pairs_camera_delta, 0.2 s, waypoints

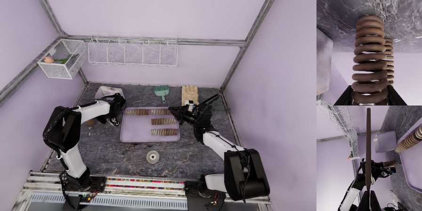R 67 19 747, -83 -36 42, 1 75 67, 5. L -374 58 861, -75 11 65, -34 78 -52, 46. Camera 824, 1 -62 -79

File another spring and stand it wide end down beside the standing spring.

R: position x=+0 y=+0 z=+0 grip=-5 | L: position x=-6 y=+9 z=-5 rotation rx=-3.8 ry=-1.7 rz=+1.3 grip=-46
